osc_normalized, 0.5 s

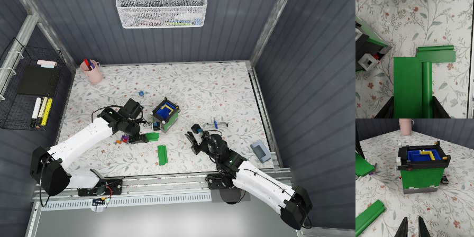R 195 -119 134, 68 64 -36, 69 -73 0, 14. L 195 75 137, 4 -41 -91, -100 -4 -2, 44. Camera -146 -48 965, 46 -3 -89, -5 -100 0

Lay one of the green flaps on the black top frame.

[0.000, 0.000, 0.000, 0.000, 0.000, 0.000, 0.71, 0.284, -0.199, 0.208, 0.015, -0.055, 0.498, 0.27]
